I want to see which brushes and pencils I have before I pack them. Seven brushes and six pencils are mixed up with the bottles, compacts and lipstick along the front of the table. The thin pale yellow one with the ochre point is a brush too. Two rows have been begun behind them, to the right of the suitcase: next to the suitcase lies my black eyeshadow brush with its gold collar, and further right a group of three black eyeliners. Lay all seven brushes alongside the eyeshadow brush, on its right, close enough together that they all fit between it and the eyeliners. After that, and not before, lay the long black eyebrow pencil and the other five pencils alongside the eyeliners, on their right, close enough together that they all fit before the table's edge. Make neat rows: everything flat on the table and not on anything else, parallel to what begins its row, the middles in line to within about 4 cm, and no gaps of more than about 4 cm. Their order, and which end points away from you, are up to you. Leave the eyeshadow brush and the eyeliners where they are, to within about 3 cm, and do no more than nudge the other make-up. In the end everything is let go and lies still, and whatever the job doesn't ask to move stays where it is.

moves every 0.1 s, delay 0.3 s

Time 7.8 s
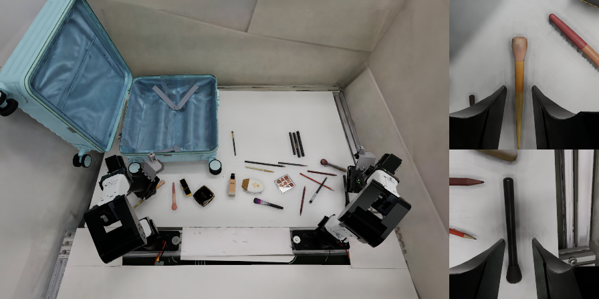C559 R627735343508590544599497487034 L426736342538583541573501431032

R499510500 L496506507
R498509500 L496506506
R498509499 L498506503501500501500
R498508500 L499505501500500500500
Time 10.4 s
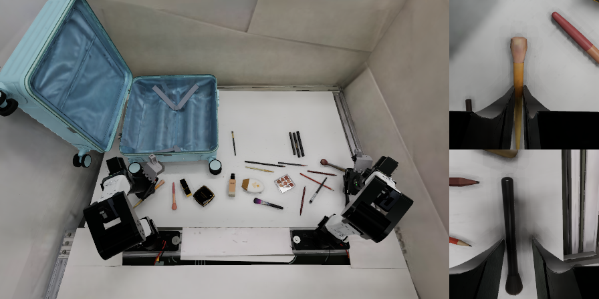C559 R627739342508590543599498487022 L426738342538583541573501431009

R500499500500500500490 L508463505
R500499500500500500490 L517457508
L524461505500498500491
R500496500 L529465502498495500491
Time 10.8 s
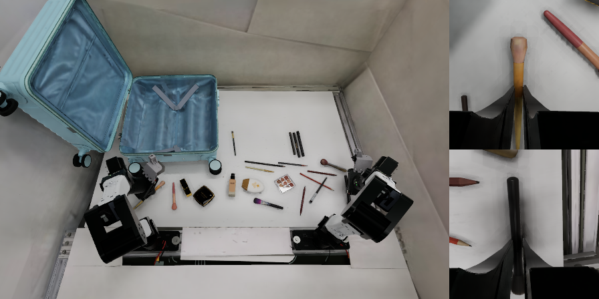C559 R627739342508590543599498487011 L427735340539583540573499431009

R500493500 L528467502497492500491
R500489500 L529467504497491501491
R501489501 L519472505498490502491
R501477503 L524468508498487503491
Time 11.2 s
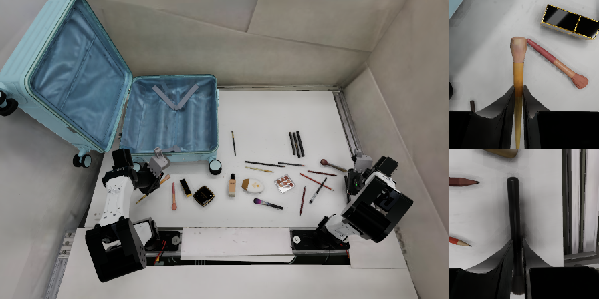C559 R627739342508590543599498487011 L436724342541581541569501428009

R500467505 L530464509499486503491
R491461513 L533466511500485503491
R481462520 L528471513502483502491
R472470522 L520480513502481502491
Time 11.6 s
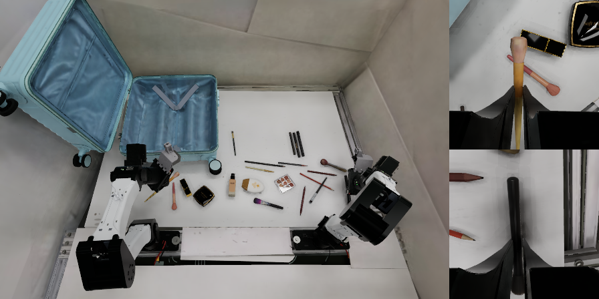C559 R626735342507590543599498487011 L448716341541583538570498428009

R467480523497501503490 L524483515503480502491
R468485523497503503490 L532483520504480502491
R468489527498503502490 L539483523506479501491
R468492529498503502490 L542484526508477500491
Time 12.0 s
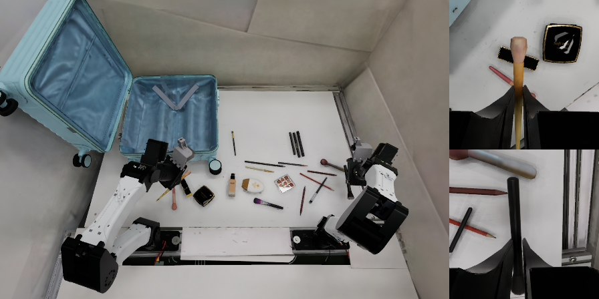C559 R621726349507589545600496492011 L458711340538585538573497432009

R469496531498503502490 L543484528509475499491
R469497532499503501490 L544483529510474498491
R469497533500503501490 L546483531510474498491
R469496536501503500490 L547484531511474497491
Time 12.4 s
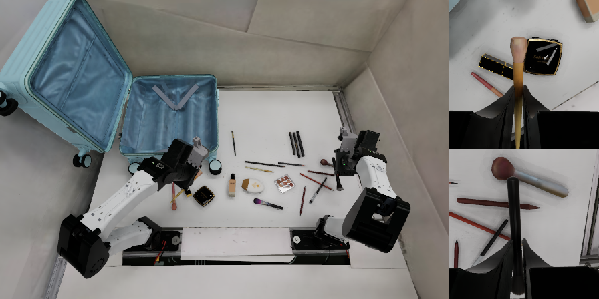C559 R610723357504590543600498496011 L470711340531588537579498439009

R470495539502502500490 L548485533511475497491
R470494541502502499490 L548487534511475496491
R470494541503501500490 L546489539511476496491
R469494541503501500490 L545491541511476496491
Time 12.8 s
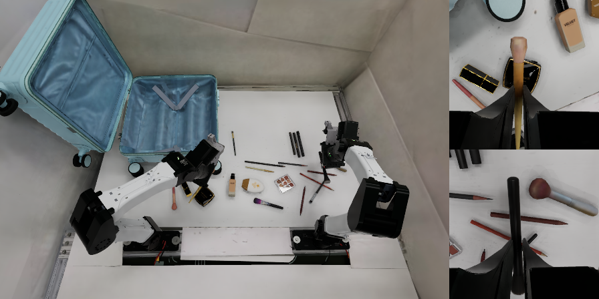C559 R597724365500592540600499500011 L485711343521588541588501453009

R469495540503501500490 L541493545511477496491
R468496540503501500490 L539494547510478497491
R467496540502501500490 L534496550510479497491
R467496540502501500490 L530498552510480498491
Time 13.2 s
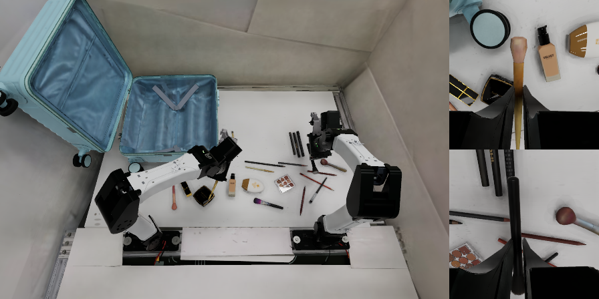C559 R587723376498592539600500504011 L498713350514588545595502468009

R467496539502501499490 L522501554509481499491
R466497535501501499490 L516503556508481500491
R466499533500501499490 L510504558508482500491
R466500532500501499490 L507504558508483500491
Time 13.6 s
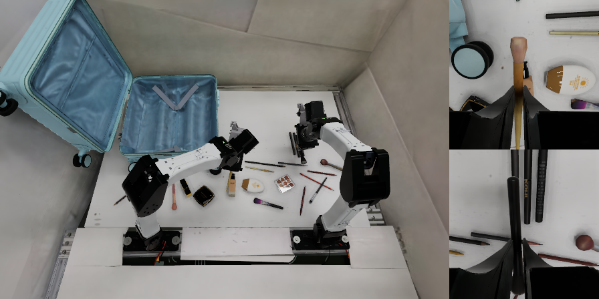C559 R576723387496591541600500508011 L510716361509587548598500481009

R468505531 L505505557508485501491
R469510529499502499490 L505505557508486501491
R474515526500503499490 L503506555507487502491
R479518524502504500490 L500508553506488504491
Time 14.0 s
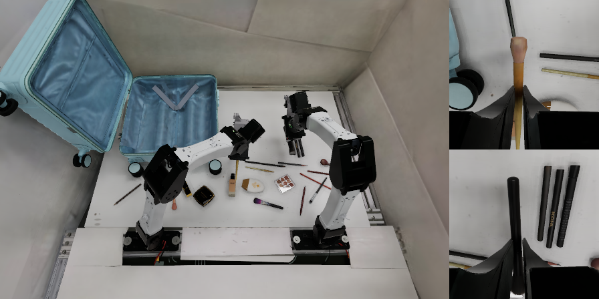C559 R567723396495591541599500511011 L513720373504587549600500492009

R486518519503504500490 L498509551505491505491
R489515520505504500490 L498510549505493505491
R492512518506503500490 L498509545506494504491
R493511515505502500490 L499507543507495503491
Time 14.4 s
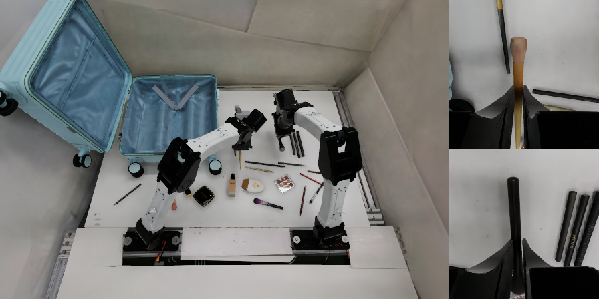C559 R559729402495592539599501511011 L516725387500587549600500501009

R495510511504502500490 L501505538508496502491
R496512507503502499490 L502503534509497501491
R497512504 L500500526508498502491
R497514502 L500499523508498501491
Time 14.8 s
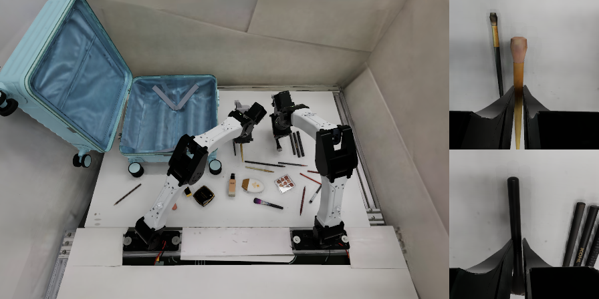C559 R558733406495591541599501511011 L518731399497587549600500506009

R498516500 L501498525509497500491
R498516499499502499490 L500500522509497501491
R499515498 L500502521508497501491
R499513499 L499502518508497501491
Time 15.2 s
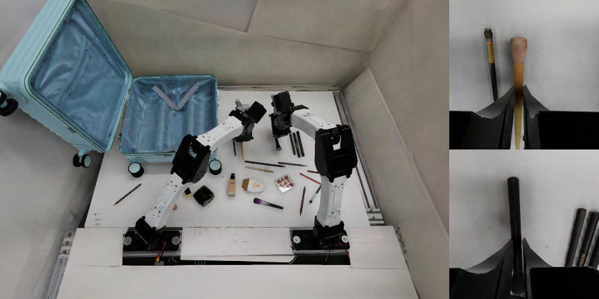C559 R557734406495590542599501511011 L518734402497587549600500506009

R498512498499502499490 L499502517508497501491
R499512498 L498502517508497501491
R499513497 L497504515507497502491
R499512498 L495505513506497503491
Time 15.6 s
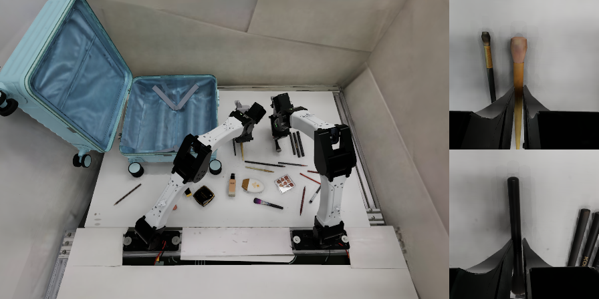C559 R558736406495591541599501511011 L519736403497587549600500506009

R498511498 L495504513506497503491
R498509500 L495503513506497503491
R498509500 L495502513506497503491
R498509500 L495502513506497503491
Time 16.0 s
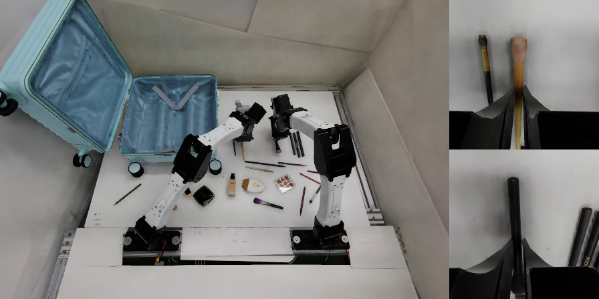C559 R558737405495591541599501511011 L519737403497587550600499506009

R498509499 L495502513507497503491
R499508499 L495501512506497502491
R499505499 L495500510505498502491
L496499506503498502491
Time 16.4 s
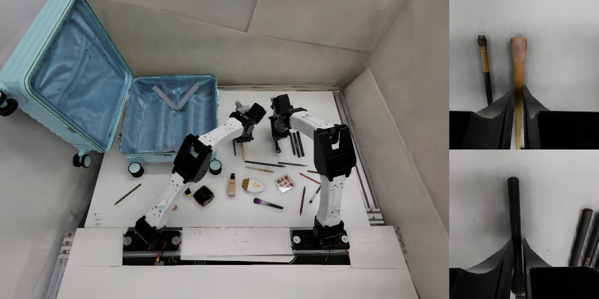C559 R558738405495591541600501510011 L519737404497586551600500507009

L497499503
hold
hold
L501498499
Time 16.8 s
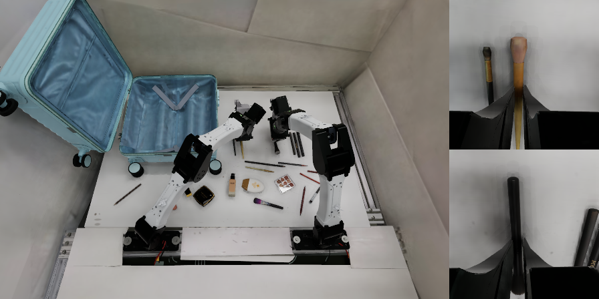C559 R557739405496591541600500509011 L518738406495584554600501509009

L501498499
L501498499
L501498499
L501498499
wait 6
L501499501
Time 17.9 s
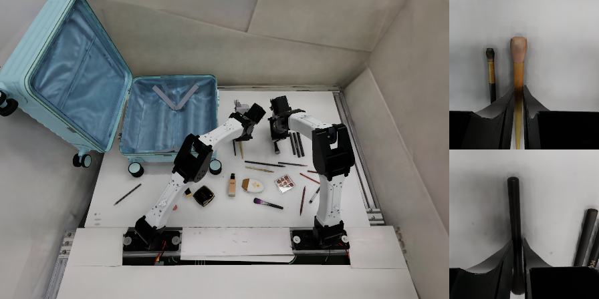C559 R557739405496591541600500509011 L517738406493584554600502509009

hold
hold
hold
hold
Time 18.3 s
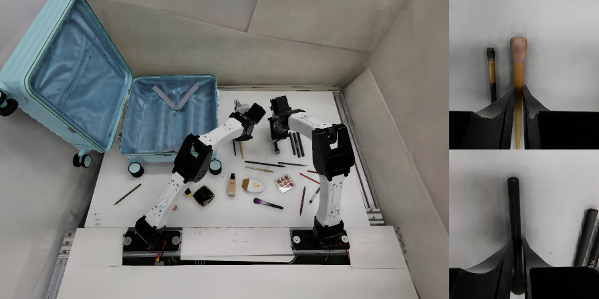C559 R557739405496591541600500509011 L517738407493584554600502509009

R500500500499500499523 L501500500500501499523
R500500500499500499523 L501500500500501499523
R500497500499500499521 L501492500500501499521
R500493500 L501484499
R500482501 L500469497
R500472501 L500455495
R510457497501499500500 L496447478
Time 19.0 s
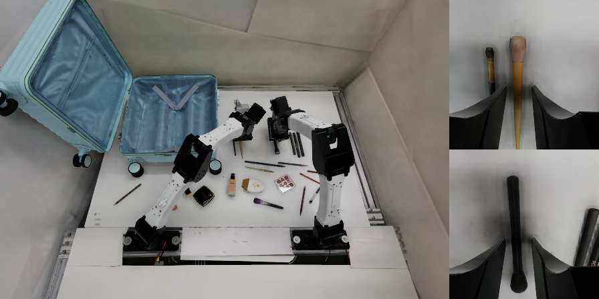C559 R557740405497592540600500509033 L517737406494584554600502509031

R520445492502498500500 L492444461
R532449485503495501500 L489451449
R539455482504492502500 L493456445
R543471478503488502500 L496469448503499498500
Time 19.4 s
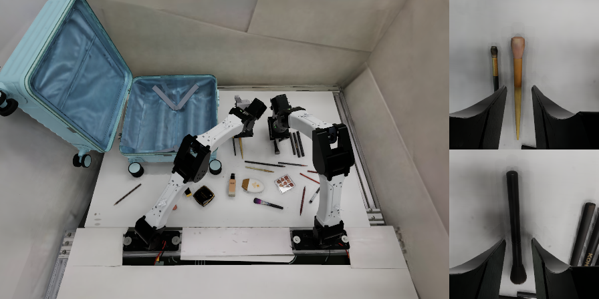C559 R558736403498593537600499510033 L516729404493585553600502509031

R541487473500484501500 L493481451503497499500
R537493473500479501500 L491489454503496499500
R535492475501476502500 L492488457505496498500
R534488477503474503500 L489487459506496497500
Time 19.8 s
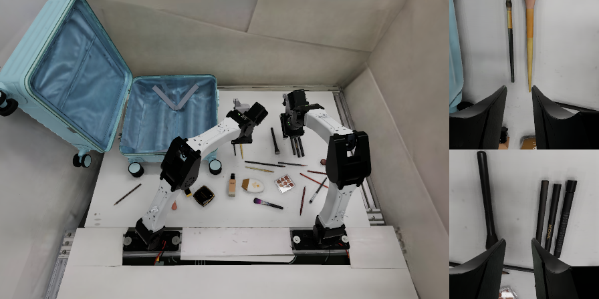C559 R572726397496592539599498514033 L514720386495586551600503505031

R534486479504472503500 L486486460507496497500
R533488477503470503500 L480488464507495497500
R532490475502469503500 L475490467506495497500
R531492473502468503500 L470494470506495497500
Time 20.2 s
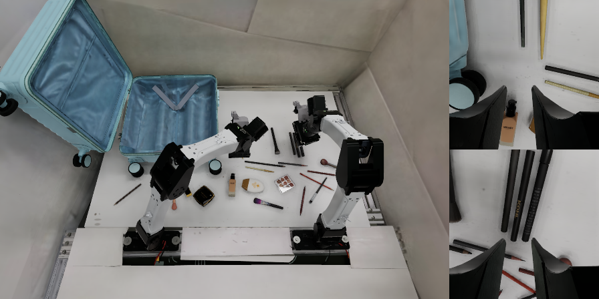C559 R586726390489593536595499531033 L511720371494586550600504505031

R531492471502467504500 L467495472506496498500
R529492471502467504500 L464497475506496498500
R528492471502468504500 L463498477506497498500
R522493475502469504500 L461499480505497498500
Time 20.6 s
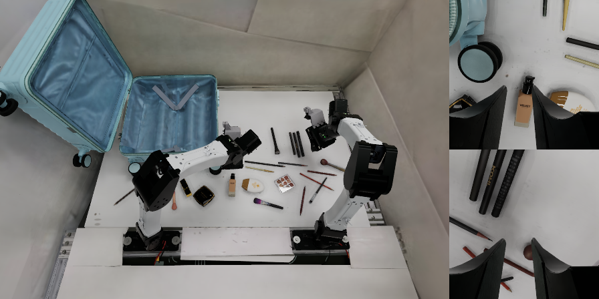C559 R599726384480593532585500553033 L502720360493586550600504507031

R518494480503470505500 L460500482505497498500
R511496485503470505500 L458501485505497498500
R507499488503471506500 L456503486505497499500
R504502491503473505500 L454505486504498500500
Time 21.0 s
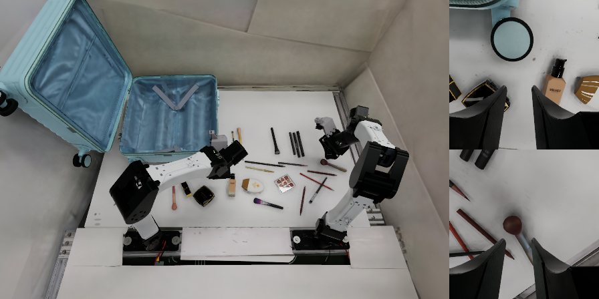C559 R610726375473593525569501572033 L491720352494586551600502508031

R502502495504475504500 L455506486503499500500
R502501500504483504500 L455507486
R501500503504491504500 L455507485
R500500504504497505500 L457508484
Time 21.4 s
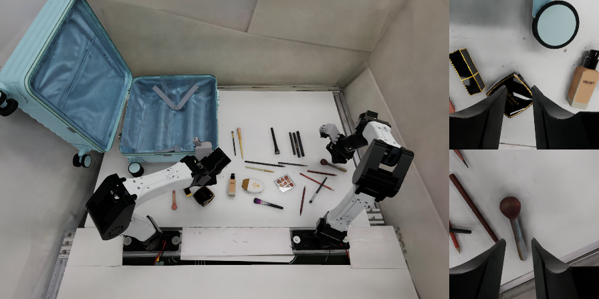C559 R614728372467593519553501585033 L479721347494585553599501511031

R500500504504500505500 L458510483
R497502502502501506500 L463511484
R494505498500501506500 L467512485500503501500
R492504497500501507500 L475512487499504502500
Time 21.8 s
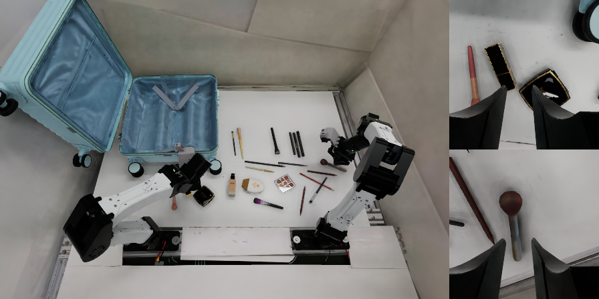C559 R616730372466593517544500590033 L463722342493583555599499514031

R492502497500500506500 L479513487498505502500
R492500497501500506500 L483513489498506502500
R492500497501500506500 L486514490498505502500
R492500497501500506500 L489513492499504501500
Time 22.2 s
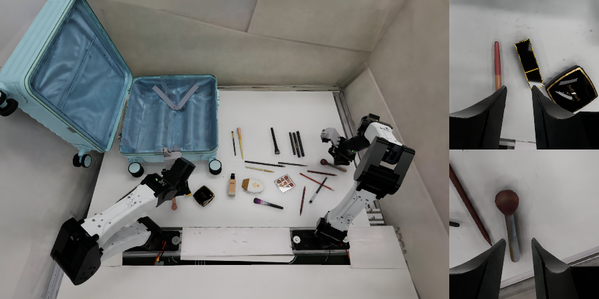C559 R616731372466593517544500590033 L455723340494583556599499513031

R492500498501500506500 L492512494499503501500
R493499498501500505500 L493511497500502500500
R495499498500500504500 L494511499501501499500
R496499498 L495512498501500500500
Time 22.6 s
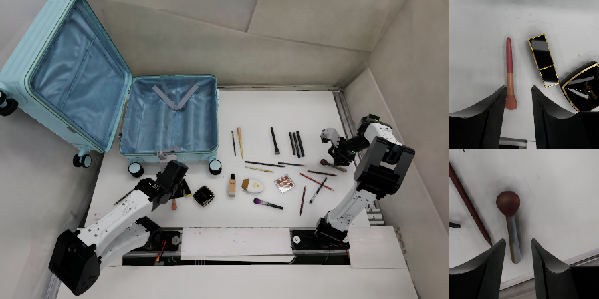C559 R615731372465592517545501589033 L451726337494583555599500511031

R498499498 L496512496
R499499498 L496512496499500501500
L496510496
L497508498
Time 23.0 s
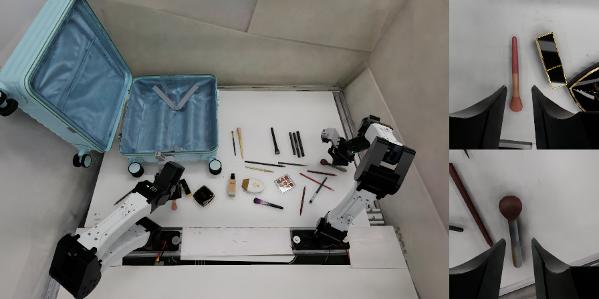C559 R614731372461590518545501589033 L449728337494583555599500512031

L498508498
L498508498
R502500501 L498508498
R502500502 L498507497
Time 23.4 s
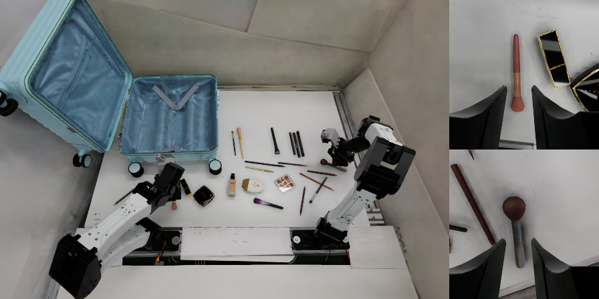C559 R614731371461590517545502590033 L449728337493584555599500512031

R502500502 L499506498
R502500502 L500502500
R502499502
R502499502
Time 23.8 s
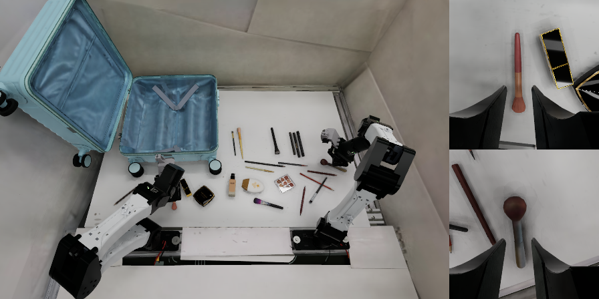C559 R614731371461590517545503589033 L448730336493584554599501512031

R502499502
R502499502
R502499502
hold
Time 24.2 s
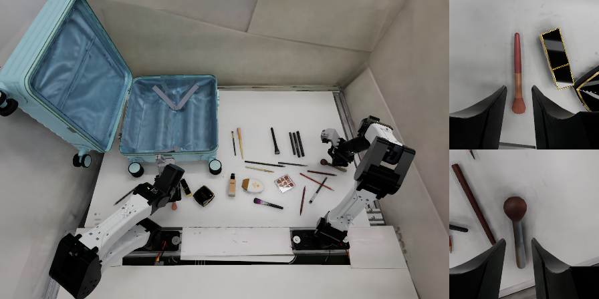C559 R614731371461590517545503589033 L448730336493584554599501511031

hold
hold
hold
R502504501502497499500 L502501505503499498500
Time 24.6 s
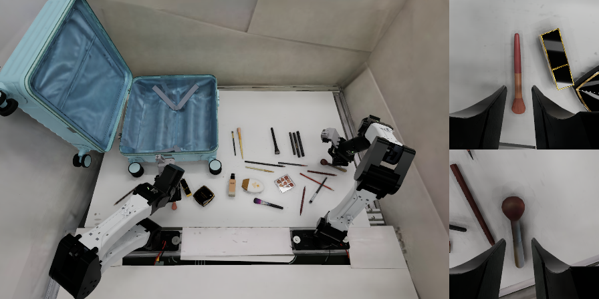C559 R614731372461590517545502590033 L448730336493584555599501511031

R504507502503494498500 L505502511505498497500
R503511501503493498500 L504506511505497497500
R502515499502493498500 L503509510504497498500
R500516498501495499500 L501511506502497499500
R499517496 L500511504501497499500
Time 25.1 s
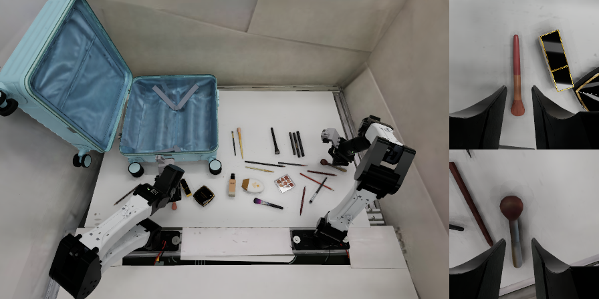C559 R615732372461590518542500591033 L449731337494582556599499511031

R499517495 L501509504
R499516495498500500500 L501508504
R498514493 L500507502500498500500
R496513491497500501500 L499507500
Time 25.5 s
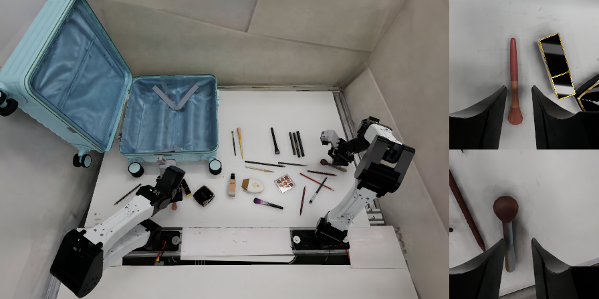C559 R615735373461590518538498592033 L449735338494582557599499512031

R495513489497500501500 L498507498499498501500
R494514487496500502500 L497508497498498501500
R494514487496500502500 L496506497498497501500
R494514488496500502500 L498504499
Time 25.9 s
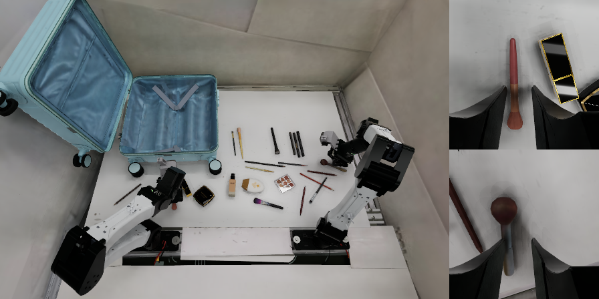C559 R616736373461590518538498592033 L449737337494583556599499512031

R496510491497500501500 L499502500
R497507493
R497506493 L498501500
R496506493 L499501500
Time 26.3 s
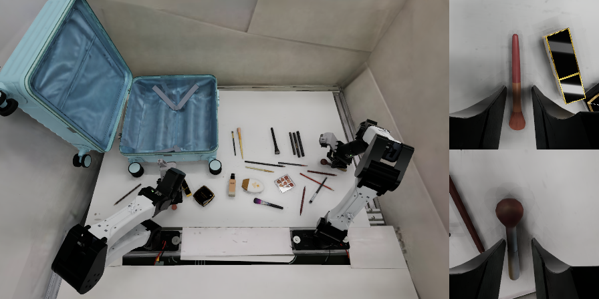C559 R615738372461590516538500592033 L448738337493583555599500512031

R497505493
R498503496
hold
hold
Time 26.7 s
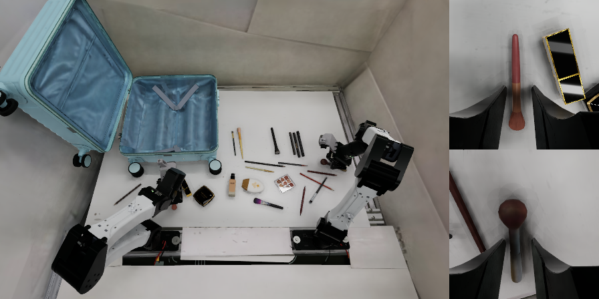C559 R615739371460590515538501592033 L448738337493583555599500513031

hold
R500500500500500500467 L499500501500500501468
R500501500500500500467 L499500500500500501468
R499500499499500500479 L500500500500501500480
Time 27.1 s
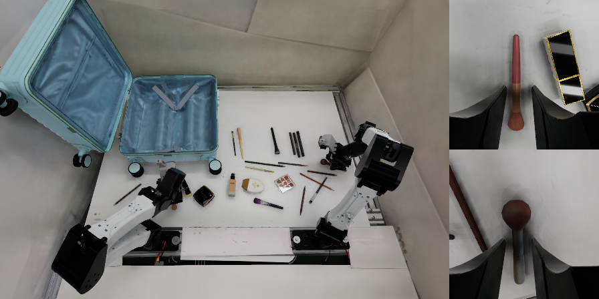C559 R614739371460590515538502592033 L448738337493583555599499514031

R499500499499500500490 L499500499499501500492
R499500499499500500490 L499501498499501501492
R499500499499500500489 L499501498499501501492
R499495499 L500497498
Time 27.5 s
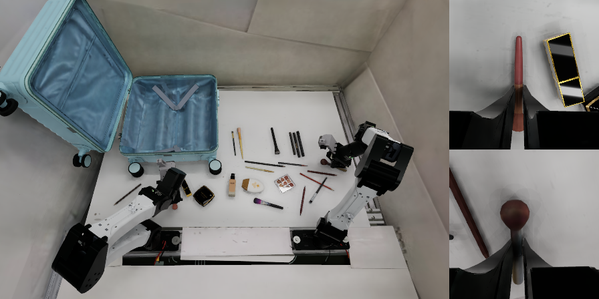C559 R615739371460590515538501592011 L448738337492583555599500515009

R499490499 L499492498
R499478499500501500490 L500481498
R499465499500502500490 L502469499
R487452511500508500490 L519454505
R475441526502513499490 L536445510
R470451529503517499490 L543449509
R467466525502518500490 L537458507500497501492
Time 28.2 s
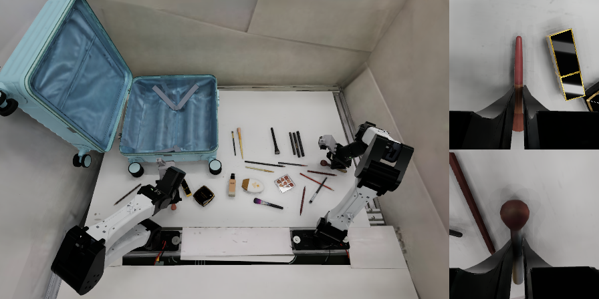C559 R614737369460591513539504592011 L448734336491584554599501514009

R474479520501520501490 L529466505500494501492
R485485518501517500490 L519472504501494501492
R485487521503518500490 L523472506502495500492
R481486525504519499490 L526472507502496501492
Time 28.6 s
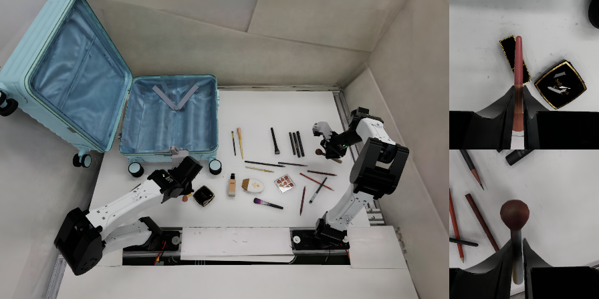C559 R605726376462591517548504588011 L462721340495584554600500509009

R478486529505520499490 L531470508502497501492
R472486533506524499490 L536472510503497500492
R470486536506528499490 L537477510503497500492
R467486540506532499490 L539483509503497500492
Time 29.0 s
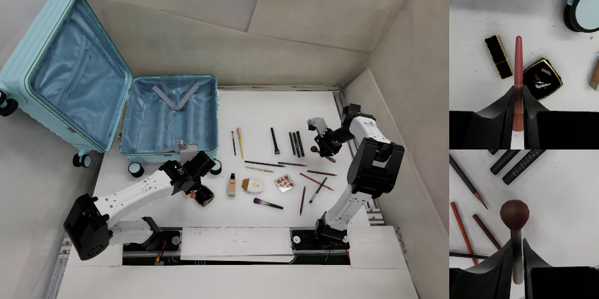C559 R598726379466592519563506578011 L472713342493585552599501511009

R465486541507533499490 L541487510503497500492
R466486544507534499490 L542489512503498500492
R467487547507535499490 L542490514503498500492
R467488550508535499490 L540492518503498500492
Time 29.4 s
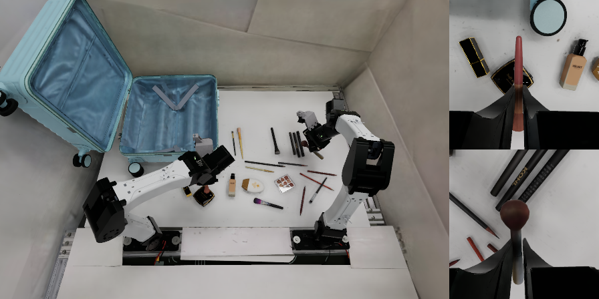C559 R587726385474593525578505562011 L485710345493585552599502511009

R466489549508534500490 L539494522503498500492
R467494547508532500490 L535497527503498500492
R468497546508530500490 L532499531504499500492
R474502543509527500490 L528501535504499499492
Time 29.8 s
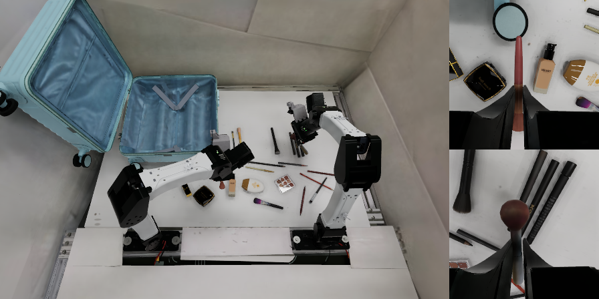C559 R576727394485594531592502539011 L499711350492585552599502512009

R480505541510524500490 L525502539504499499492
R487505536511516501490 L524502544504500499492
R491503535513510501490 L524502546504501499492
R493500530512506501490 L522503546504502499492
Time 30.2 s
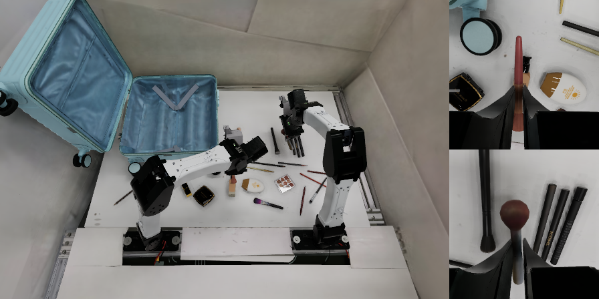C559 R567731401494594533599500517011 L508715358491585551599503514009

R494500525511503501490 L521504545503503498492
R495503519508502501490 L520504546503503498492
R496505514506502500490 L520505546502503498492
R497507512505502500490 L520506543501504499492
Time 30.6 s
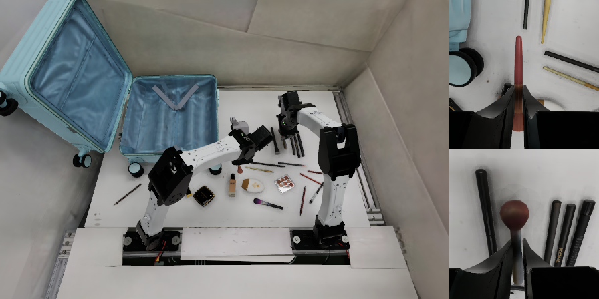C559 R566735405496593537599500510011 L514719371489585552599503515009

R497507511505502500490 L518507540500506500492
R498507509504501500490 L514509536498506501492
R498507507503501499490 L511510533497506503492
R498504508504501499490 L510509529498504502492
